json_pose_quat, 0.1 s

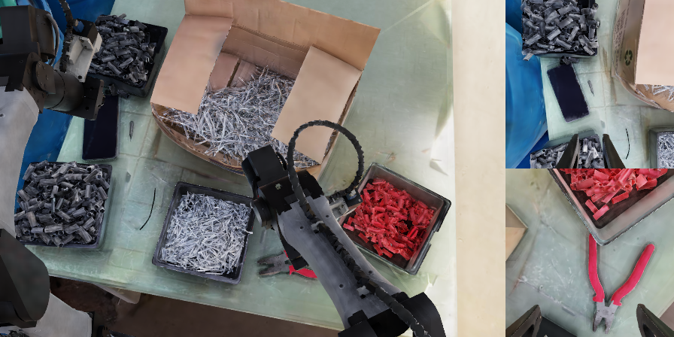R 284 -66 84, 17 -21 -96, -80 -60 -1, 90. L 394 338 203, 45 -2 -89, -3 -100 0, 24. Camera 51 -32 896, 37 9 -92, 24 -97 0
{"right": {"position": [0.284, -0.066, 0.084], "rotation": [0.056, 0.886, -0.443, 0.124], "gripper": 0.090}, "left": {"position": [0.394, 0.338, 0.203], "rotation": [0.005, 0.973, -0.015, 0.232], "gripper": 0.024}}

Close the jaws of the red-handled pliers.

{"right": {"position": [0.266, -0.079, 0.070], "rotation": [0.051, 0.863, -0.493, 0.093], "gripper": 0.092}}
